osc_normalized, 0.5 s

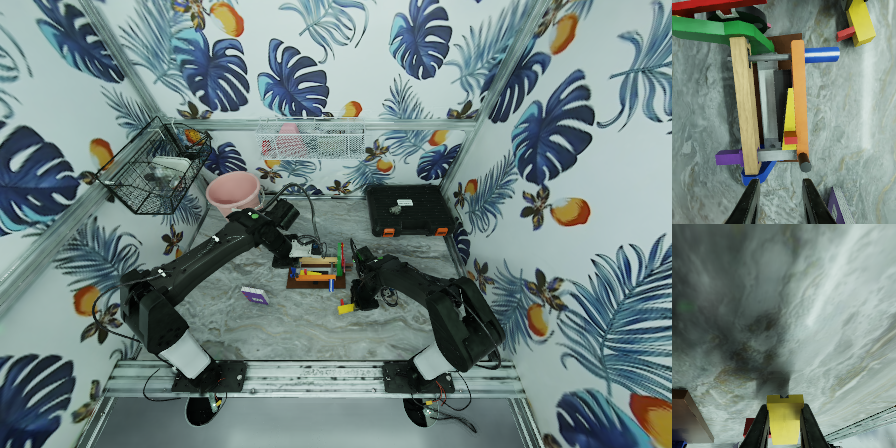R 206 -131 35, -14 32 -94, -97 -25 6, 23. L 300 61 175, 10 -31 -95, -99 4 -12, 31. Camera -56 -61 808, 63 0 -78, 0 -100 0

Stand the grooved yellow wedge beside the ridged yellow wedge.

[0.365, -0.172, 0.182, 0.141, -0.142, 0.174, 1.00, 0.006, 0.023, 0.195, -0.238, 0.012, -0.138, 0.32]
